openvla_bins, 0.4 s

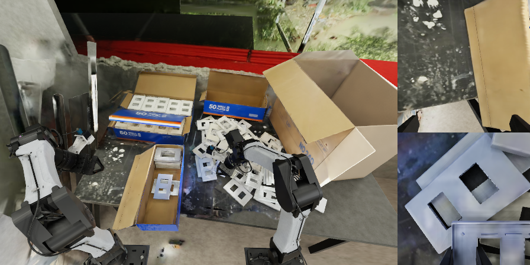R 96 178 905, -42 52 74, 47 -58 67, 24. L -398 127 720, 24 36 90, 96 6 -27, 89. Camera 841, 3 -64 -76

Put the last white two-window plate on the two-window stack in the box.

113 115 128 128 132 127 25 128 128 128 128 128 128 242
